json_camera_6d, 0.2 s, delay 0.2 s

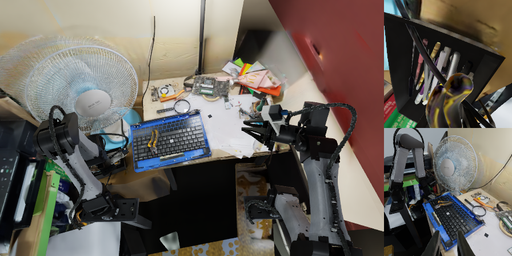R 165 -5 672, -93 -20 32, 33 -84 44, 22. L -407 181 1071, -16 29 94, 57 81 -15, 33. Camera 888, -2 -47 -88
{"right": {"position": [0.165, -0.005, 0.672], "rotation": [-0.184, -0.512, -0.839, 0.329, -0.836, 0.439], "gripper": 0.022}, "left": {"position": [-0.407, 0.181, 1.071], "rotation": [0.805, -0.513, 0.298, 0.570, 0.807, -0.151], "gripper": 0.033}}

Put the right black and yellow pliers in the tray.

{"right": {"position": [0.165, -0.005, 0.672], "rotation": [-0.183, -0.513, -0.839, 0.329, -0.836, 0.439], "gripper": 0.022}, "left": {"position": [-0.424, 0.154, 1.106], "rotation": [0.804, -0.529, 0.272, 0.560, 0.827, -0.049], "gripper": 0.022}}
